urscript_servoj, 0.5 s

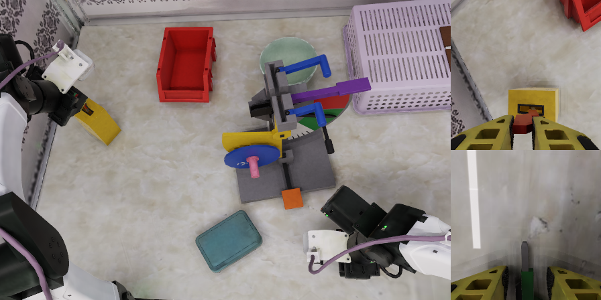R joints 50 85 39 -35 -8 -42, 144 -103 13, 0 20 -98, 100 4 1, 29. L joints 23 98 85 -46 17 56, 412 430 184, 55 -6 -83, -52 -80 -29, 13. Camera -2 15 853, 40 14 -91, 6 -99 -13
servoj([0.8701, 1.4865, 0.6785, -0.6070, -0.1315, -0.7305]) # right
rq_move(175) # right
servoj([0.3968, 1.7129, 1.4863, -0.8093, 0.3005, 0.9836]) # left
rq_move(219) # left

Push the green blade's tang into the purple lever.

servoj([0.8702, 1.4856, 0.6795, -0.6091, -0.1352, -0.7304]) # right
rq_move(255) # right
servoj([0.4024, 1.7279, 1.4705, -0.7605, 0.3022, 0.9886]) # left
rq_move(255) # left
